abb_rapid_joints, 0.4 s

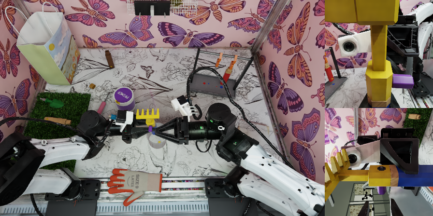R joints 42 50 31 8 -47 77, 133 -24 275, 2 99 -12, 10 -13 -99, 25. L joints -39 81 20 71 53 -2, 168 1 240, -2 -99 12, -100 1 -9, 20. Camera -93 -21 849, 47 -2 -88, -2 -100 2
T_ROB_R: MoveAbsJ [42.0,49.9,31.1,8.4,-46.7,76.9], vmax, fine, tool0;
T_ROB_R: g_MoveTo 25.0;
T_ROB_L: MoveAbsJ [-38.6,80.9,19.6,70.9,52.9,-2.1], vmax, fine, tool0;
T_ROB_L: g_MoveTo 20.0;

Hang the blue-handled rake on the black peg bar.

T_ROB_R: MoveAbsJ [35.0,44.3,35.8,-17.8,-48.1,63.0], vmax, fine, tool0;
T_ROB_R: g_MoveTo 32.8;
T_ROB_L: g_MoveTo 8.0;
